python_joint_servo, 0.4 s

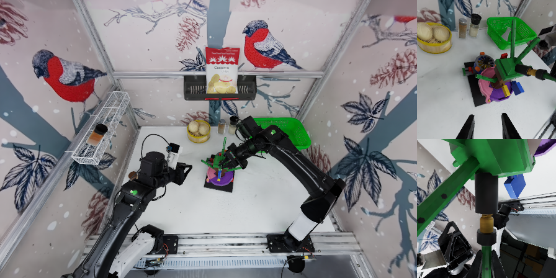R joints 37 98 109 -75 -41 84, 237 9 302, -13 72 -68, -64 -58 -50, 10. L joints -22 48 58 -42 18 -9, 238 157 291, 64 -58 -51, -50 -81 30, 29. Camera -127 74 901, 65 -1 -76, -1 -100 1
right.servo_j([0.648, 1.718, 1.909, -1.303, -0.713, 1.467])
right.gripper.move(0.010)
left.servo_j([-0.377, 0.835, 1.009, -0.727, 0.309, -0.165])
left.gripper.move(0.029)

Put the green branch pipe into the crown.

right.servo_j([0.634, 1.730, 1.896, -1.291, -0.717, 1.448])
right.gripper.move(0.000)
left.gripper.move(0.028)
